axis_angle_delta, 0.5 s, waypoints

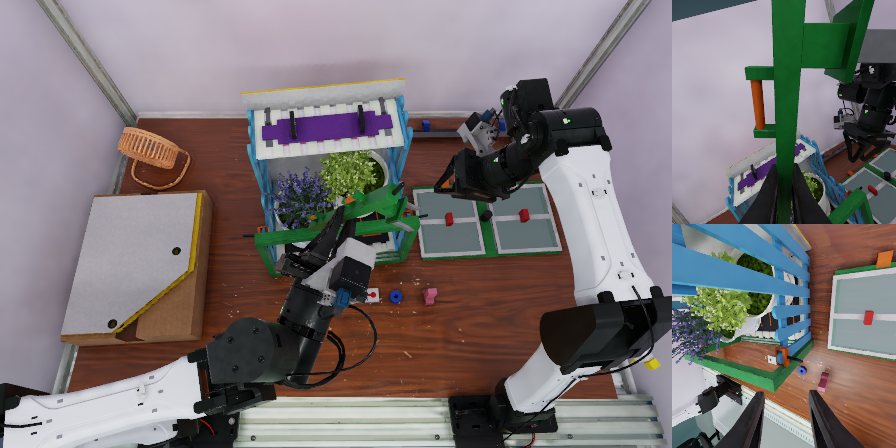R 366 -193 248, 16 50 -85, 1 -87 -50, 38. L 221 -1 439, 90 -38 19, -29 -88 -39, 12. Camera 9 11 875, 42 0 -91, -2 -100 -1

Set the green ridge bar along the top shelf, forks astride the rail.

right position: 5.1 -6.9 -16.0; rotation: -0.95 0.30 0.10 34.4; gripper: 3.8
left position: 7.7 0.3 -1.7; rotation: 0.83 -0.01 0.56 39.8; gripper: 0.0
